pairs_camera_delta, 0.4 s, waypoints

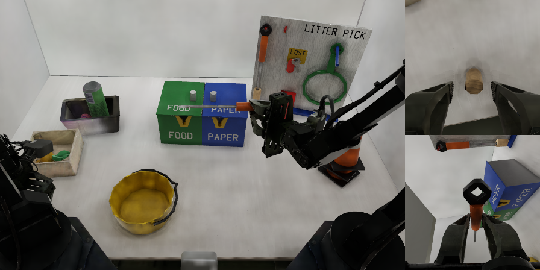R 123 -67 751, -40 -51 76, 0 83 55, 20. L -403 175 753, 1 71 70, 97 17 -18, 51. Camera 697, 0 -72 -70

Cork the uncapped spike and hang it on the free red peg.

R: position x=+0 y=+0 z=+0 rotation rx=+0.1 ry=+0.0 rz=+0.1 grip=-20 | L: position x=+1 y=+11 z=+11 rotation rx=-0.1 ry=+0.7 rz=+0.4 grip=+1
